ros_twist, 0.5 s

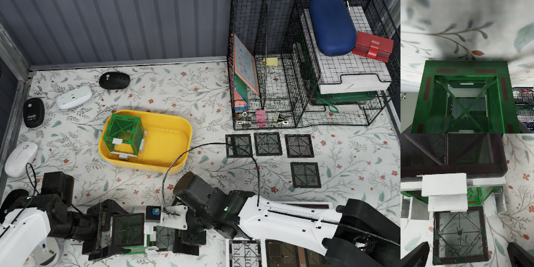R 198 77 48, 4 60 -80, 100 -4 2, 88. L 186 188 61, 0 -72 -70, 100 0 -1, 77. Camera -5 11 864, 49 -1 -87, -5 -100 -1

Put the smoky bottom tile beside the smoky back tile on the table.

right_twist: {linear: {x: 0.000, y: -0.001, z: -0.004}, angular: {x: 0.00, y: 0.01, z: -0.01}}
right_gripper: {position: 0.089}
left_twist: {linear: {x: 0.000, y: 0.000, z: 0.000}, angular: {x: 0.00, y: 0.00, z: 0.00}}
left_gripper: {position: 0.035}
